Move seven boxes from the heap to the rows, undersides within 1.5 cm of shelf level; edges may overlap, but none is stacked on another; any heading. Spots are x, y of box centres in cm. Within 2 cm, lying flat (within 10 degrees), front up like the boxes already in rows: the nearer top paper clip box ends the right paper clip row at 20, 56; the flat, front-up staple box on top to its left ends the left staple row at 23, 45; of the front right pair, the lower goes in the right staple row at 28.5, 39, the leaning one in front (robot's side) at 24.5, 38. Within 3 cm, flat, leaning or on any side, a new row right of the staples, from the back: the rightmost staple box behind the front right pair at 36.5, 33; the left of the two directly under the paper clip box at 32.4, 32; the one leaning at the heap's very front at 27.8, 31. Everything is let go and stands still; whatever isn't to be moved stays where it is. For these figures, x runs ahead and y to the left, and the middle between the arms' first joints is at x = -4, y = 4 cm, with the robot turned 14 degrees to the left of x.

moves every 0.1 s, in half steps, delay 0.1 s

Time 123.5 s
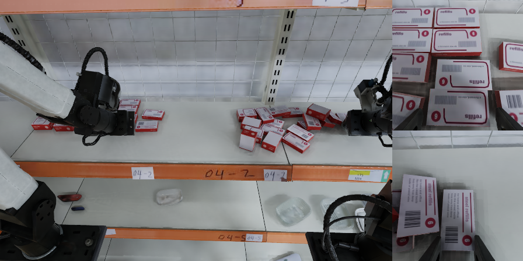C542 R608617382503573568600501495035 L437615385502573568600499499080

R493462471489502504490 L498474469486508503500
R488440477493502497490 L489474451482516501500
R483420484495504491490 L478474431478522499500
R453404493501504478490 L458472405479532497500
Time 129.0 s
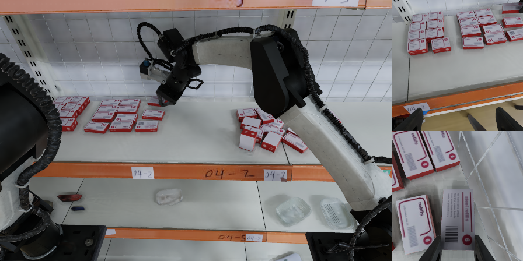C542 R468611411454583531537486592035 L397586343516565574598499479080

R502504501
R503506499
R503506497
R503506497
R503506497
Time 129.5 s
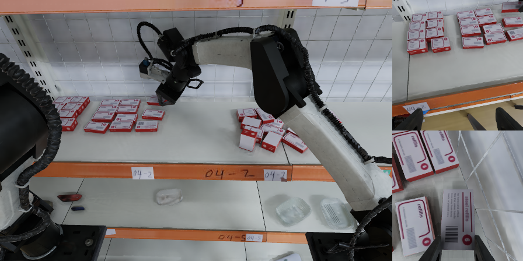C542 R468611411454583532537486592035 L397586343516565574598499479080

hold
hold
hold
hold
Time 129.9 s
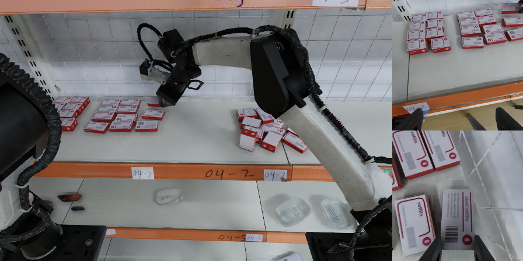C542 R468612411455583531537486592035 L397586343516565574598499479080

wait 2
R493502495499500497490
R486508487495500496490
R485506489497500497490
R489500491
R495496491
R500492496
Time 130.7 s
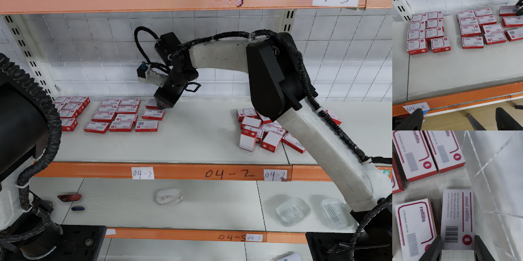C542 R466613410455584531536485592035 L397586343516565574598499479080

R502494495
R503498493
R503498493496500498529
R502496495496500498529
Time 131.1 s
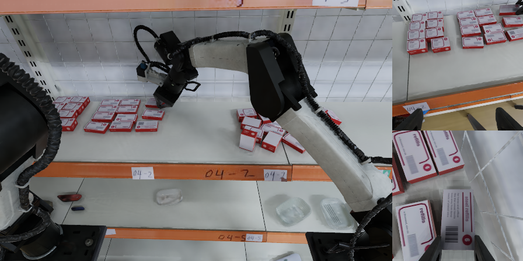C542 R466613410455584531536485592039 L397586343516565574598499479080

R502498495496500498520
R502496496
R505486493
R508476491
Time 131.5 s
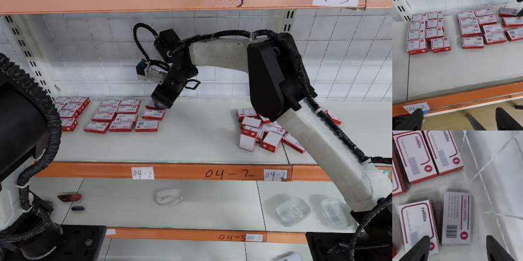C542 R466611410455584531536485592062 L397586343516565574598499479080

R510470491
R509456493
R515438496
R519418495504500506500
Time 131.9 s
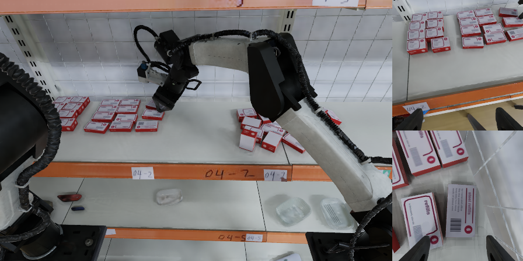C542 R468613408458586528536487593062 L397586343517565574598499479080

R520408500507500509500
R521404503509502510500
R513418501509500510500
R510438502508500508500
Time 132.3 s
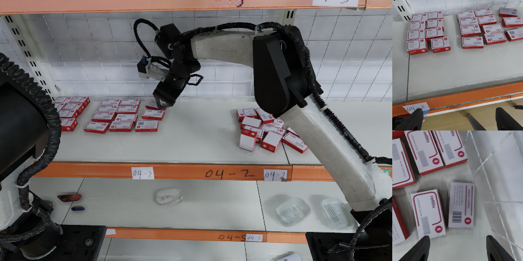C542 R469607407457586528536487593062 L397586343517565574598499479080

R509454504506500507500
R508458506506500507500
R506454507506500507500
R506452507506500507500
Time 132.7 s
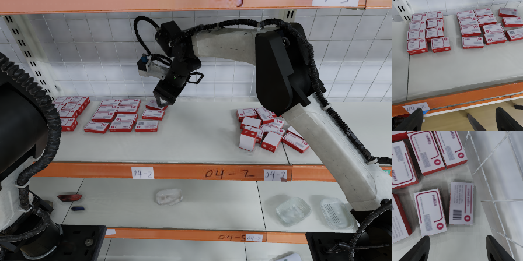C542 R469606406457586528536487593063 L397586343517565574598499479080

R505454509508500508500
R504460506506500507500
R499474506504500506500
R493492506
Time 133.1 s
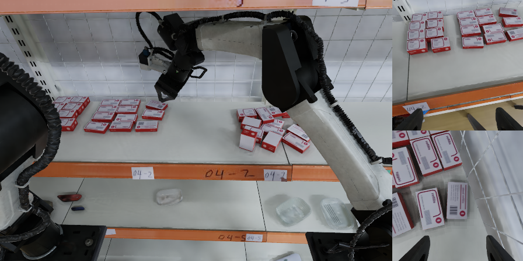C542 R471601407456584531537486592063 L397586343517565574598499479080

R493506501
R493506501
R495508502
R496508500
